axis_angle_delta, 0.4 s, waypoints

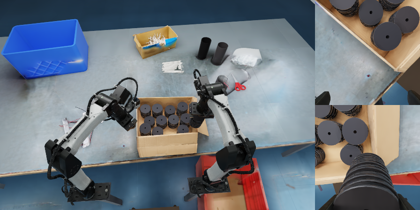R 291 -265 239, 11 1 -99, -11 -99 -2, 68. L 298 98 212, 16 -21 -96, -74 -67 3, 93. Camera -125 -37 996, 55 -3 -84, -6 -100 0

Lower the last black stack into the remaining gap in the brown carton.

right position: 1.8 6.8 0.1; rotation: 0.23 -0.69 -0.69 3.4; gripper: 2.6
left position: 0.0 7.3 0.8; rotation: 0.07 -0.01 1.00 23.6; gripper: 9.4
